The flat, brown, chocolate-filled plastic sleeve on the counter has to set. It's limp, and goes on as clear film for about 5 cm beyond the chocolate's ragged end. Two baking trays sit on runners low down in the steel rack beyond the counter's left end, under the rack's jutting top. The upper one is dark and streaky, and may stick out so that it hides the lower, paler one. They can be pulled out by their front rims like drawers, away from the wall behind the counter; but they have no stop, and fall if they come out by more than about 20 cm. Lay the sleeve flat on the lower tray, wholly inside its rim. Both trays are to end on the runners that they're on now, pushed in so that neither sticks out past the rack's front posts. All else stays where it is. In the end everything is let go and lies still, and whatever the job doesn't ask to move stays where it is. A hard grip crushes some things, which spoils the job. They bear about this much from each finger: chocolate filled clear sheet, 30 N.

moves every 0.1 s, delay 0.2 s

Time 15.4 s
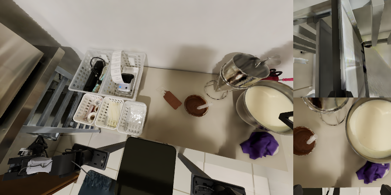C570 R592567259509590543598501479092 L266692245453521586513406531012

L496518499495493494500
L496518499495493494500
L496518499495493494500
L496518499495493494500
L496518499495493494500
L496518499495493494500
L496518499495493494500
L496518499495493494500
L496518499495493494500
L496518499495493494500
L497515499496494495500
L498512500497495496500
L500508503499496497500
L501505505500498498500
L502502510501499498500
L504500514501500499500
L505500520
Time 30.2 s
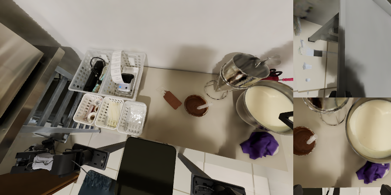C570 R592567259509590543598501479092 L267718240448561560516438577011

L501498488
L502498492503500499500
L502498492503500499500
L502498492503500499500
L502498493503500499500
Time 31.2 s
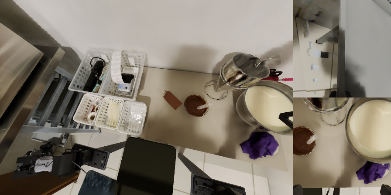C570 R592567259509590543598501479092 L266718232446561558514439578010

L502499509502502499500
L502498508502502499500
L502498506502502499540
L502499505502501499540
L501502502499500500523
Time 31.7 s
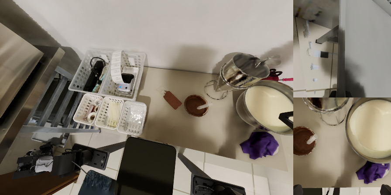C570 R592567259509590543598501479092 L266717232447560559514437576019

L502507498496499499500
L502508497495499499500
L502508497495499500500
L501503492495499500500
L501498488495499500500
L500488477497500502500
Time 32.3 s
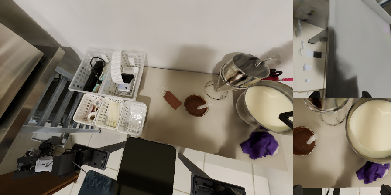C570 R592567259509590543598501479092 L267716234448558563515433573049

L495474466498502506500
L499465451500504510500
L509463441502506511500
L525461439503509511500
L536459443503512510500
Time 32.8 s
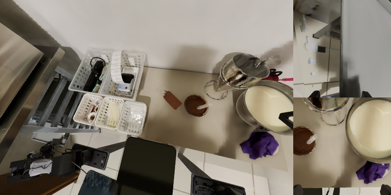C570 R592567259509590543598501479092 L271715226449559563515434574049

L544450456502514508500
L546440465500514508500
L547429476499514507500
L545424482497513507500
L546423487496512506500
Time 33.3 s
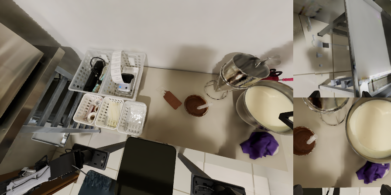C570 R592567259509590543598501479092 L286700204451556567526436572049

L549425490495511504500
L552428494495510502500
L555430496495509500500
L557432497494509499500
L559434498493508498500
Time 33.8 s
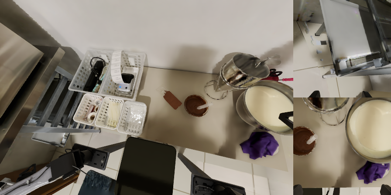C570 R592567259509590543598501479092 L301670198454557568540445573049

L561435501492508498500
L563436504492508497500
L564438509492509497500
L565439513493509497500
L567443522493511496500
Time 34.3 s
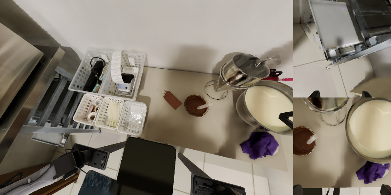C570 R592567259509590543598501479092 L318641196456563564549458576049

L568445529494512495500
L568451541493515494500
L568456549493517493500
L568465559493521492500
L566471566494524491500
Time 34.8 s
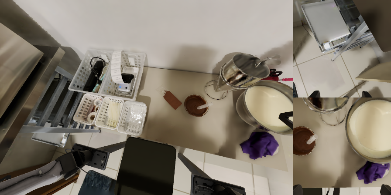C570 R592567259509590543598501479092 L337616203459571558562475575049

L566480570494527490500
L567485570494528489500
L568490567494529489500
L569493564494530488500
L569495558494530488500
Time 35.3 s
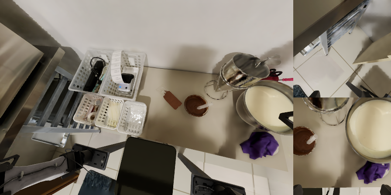C570 R592567259509590543598501479092 L355603228478578558585486551049

L570496554494530487500
L570497546494528487500
L570497541493527487500
L569496533493526487500
L568494529493526488500
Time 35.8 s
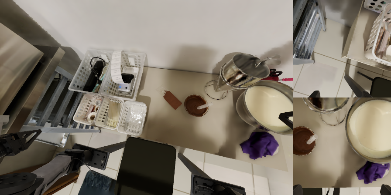C570 R592567259509590543598501479092 L377598255507582556599489504049

L566491523493525489500
L564487520494525491500
L562482518495525492506
L561480517496526493506
L563480515496526492508
